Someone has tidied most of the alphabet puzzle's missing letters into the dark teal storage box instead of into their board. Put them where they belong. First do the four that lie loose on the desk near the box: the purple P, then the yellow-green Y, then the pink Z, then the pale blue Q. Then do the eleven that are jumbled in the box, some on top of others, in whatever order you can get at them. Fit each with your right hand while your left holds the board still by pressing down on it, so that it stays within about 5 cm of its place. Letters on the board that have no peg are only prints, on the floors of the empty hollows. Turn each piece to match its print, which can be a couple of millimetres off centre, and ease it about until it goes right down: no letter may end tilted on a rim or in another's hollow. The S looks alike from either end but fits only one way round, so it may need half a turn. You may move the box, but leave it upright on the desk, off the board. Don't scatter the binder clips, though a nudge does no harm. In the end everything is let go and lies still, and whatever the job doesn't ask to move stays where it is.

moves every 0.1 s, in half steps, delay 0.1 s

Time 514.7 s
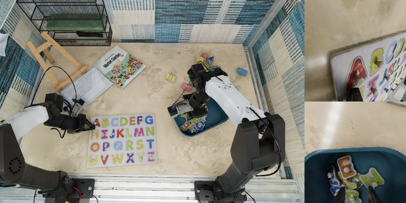C566 R528682311477596482464509593028 L427693304564577506577436504000

R514472465492496496500 L483526487493500512500
R511476467492498496500 L483526487493500514500
R509486472490498496500 L485526487493500514500
R505496480490500498500 L485526487493500514500
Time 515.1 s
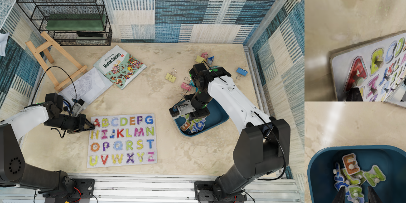C566 R529679309477596482463508592028 L427693304564577506577436504000

R503500488494500498500 L485526487493500514500
R502500496 L483526487493500514500
L483526487493500514500
L483526487493500514500
